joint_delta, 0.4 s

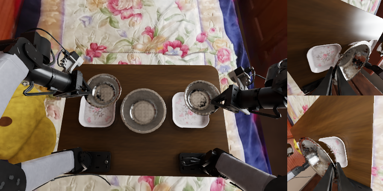R joints -29 82 54 -69 -29 -16, 214 -251 92, 13 49 -86, -23 -83 -50, 11. L joints 11 86 64 -73 27 8, 242 204 113, -1 -45 -89, 8 -89 45, 11. Camera 86 1 609, 28 1 -96, 2 -100 -1

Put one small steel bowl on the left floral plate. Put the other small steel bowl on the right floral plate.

R501436388548504503489 L643504392527500710489
